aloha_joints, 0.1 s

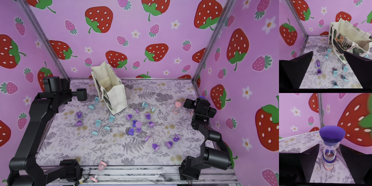R joints -18 85 34 30 8 4, 391 -455 141, 84 -41 -36, -45 -89 -2, 56. L joints 1 69 76 -44 0 0, 353 311 310, 80 2 -60, 2 -100 0, 86. Camera -116 -43 872, 63 -1 -78, -1 -100 0
[0.012, 1.204, 1.327, -0.766, -0.007, -0.003, 1.00, -0.309, 1.482, 0.585, 0.520, 0.143, 0.075, 0.65]

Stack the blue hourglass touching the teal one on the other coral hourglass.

[0.012, 1.204, 1.327, -0.766, -0.007, -0.003, 1.00, -0.302, 1.445, 0.566, 0.503, 0.151, 0.075, 0.65]
